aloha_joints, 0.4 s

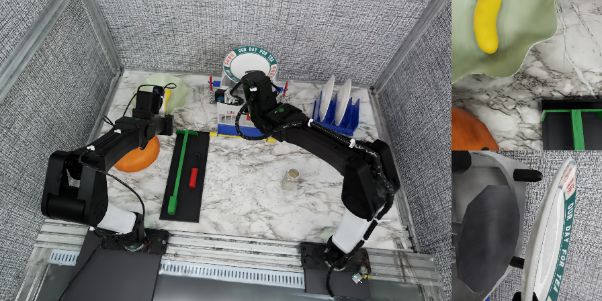R joints 43 104 83 -5 31 -76, 451 -13 265, 92 13 -36, 36 5 93, 5. L joints -6 82 48 -15 -3 -5, 379 275 126, 66 -2 -75, -1 -100 1, 49. Camera -161 22 871, 51 3 -86, 9 -100 1
[-0.098, 1.435, 0.846, -0.270, -0.055, -0.082, 0.52, 0.746, 1.810, 1.447, -0.083, 0.544, -1.326, 0.05]

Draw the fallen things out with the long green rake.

[-0.223, 1.188, 0.707, -0.406, -0.148, -0.189, 0.53, 0.745, 1.821, 1.446, -0.092, 0.544, -1.327, 0.00]
